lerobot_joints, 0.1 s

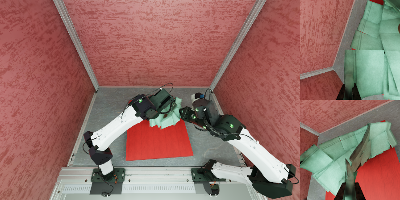R joints 46 64 82 -56 15 51, 247 -116 339, 72 36 -60, 1 -86 -51, 12. L joints -57 99 120 -80 -41 23, 298 50 346, 76 2 -66, -61 -36 -71, 11. Camera -118 62 887, 63 -1 -78, -1 -100 1
{"right_j1.pos": 45.6, "right_j2.pos": 63.7, "right_j3.pos": 81.6, "right_j4.pos": -55.6, "right_j5.pos": 14.8, "right_j6.pos": 50.8, "right_grip.pos": 12, "left_j1.pos": -57.0, "left_j2.pos": 99.1, "left_j3.pos": 120.2, "left_j4.pos": -79.7, "left_j5.pos": -40.6, "left_j6.pos": 23.1, "left_grip.pos": 12}

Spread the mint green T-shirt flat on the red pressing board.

{"right_j1.pos": 50.3, "right_j2.pos": 61.2, "right_j3.pos": 74.3, "right_j4.pos": -52.8, "right_j5.pos": 20.2, "right_j6.pos": 53.7, "right_grip.pos": 0, "left_j1.pos": -57.5, "left_j2.pos": 92.7, "left_j3.pos": 118.1, "left_j4.pos": -69.8, "left_j5.pos": -46.4, "left_j6.pos": 36.7, "left_grip.pos": 0}
